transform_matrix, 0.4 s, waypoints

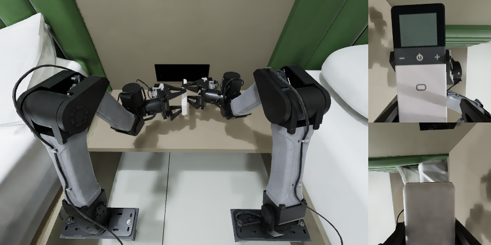R 443 -1 145, 33 94 -6, -5 -4 -100, 56. L 381 10 158, 35 -94 -1, 2 -1 100, 79. Camera -82 -5 570, 65 1 -76, 1 -100 -1
right matrix: 0.944 -0.050 0.327 0.443 -0.329 -0.043 0.943 -0.001 -0.034 -0.998 -0.057 0.145; gripper: 0.056
left matrix: 0.938 0.019 0.347 0.381 0.347 -0.006 -0.938 0.010 -0.016 1.000 -0.012 0.158; gripper: 0.079

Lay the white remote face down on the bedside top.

right matrix: 0.931 -0.038 0.362 0.442 -0.364 -0.099 0.926 -0.028 0.001 -0.994 -0.106 0.150; gripper: 0.041
left matrix: 0.938 0.024 0.347 0.373 0.347 -0.003 -0.938 0.030 -0.021 1.000 -0.011 0.157; gripper: 0.092
